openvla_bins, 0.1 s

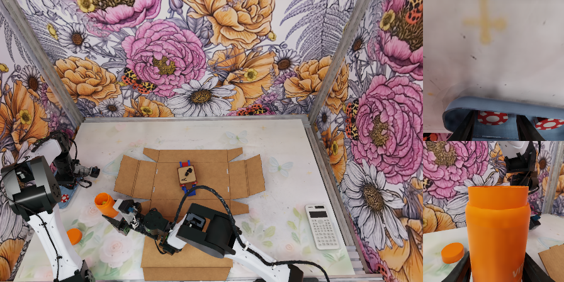R -342 231 836, -92 -37 12, 37 -73 58, 53. L -566 168 1003, -18 65 73, 10 76 -65, 46. Camera 897, 0 -63 -77

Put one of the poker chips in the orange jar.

128 128 128 128 128 128 33 128 129 129 128 128 128 128
